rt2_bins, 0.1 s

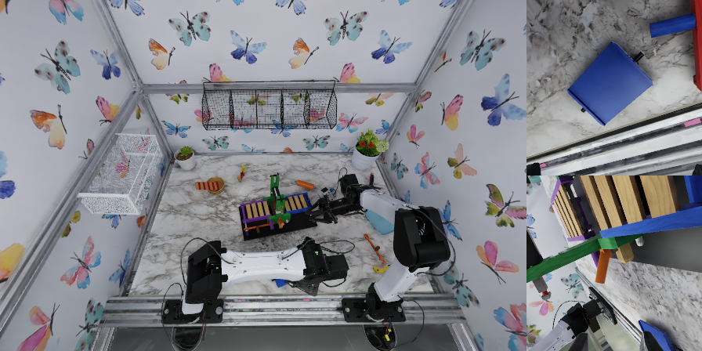R 306 -119 114, -1 86 -51, -26 -49 -83, 34. L 80 -28 121, 19 9 -98, -41 -90 -16, 94. Camera -117 68 881, 63 0 -78, -1 -100 0

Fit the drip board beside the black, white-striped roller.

0 128 128 128 128 128 128 162 126 127 126 126 122 140 0
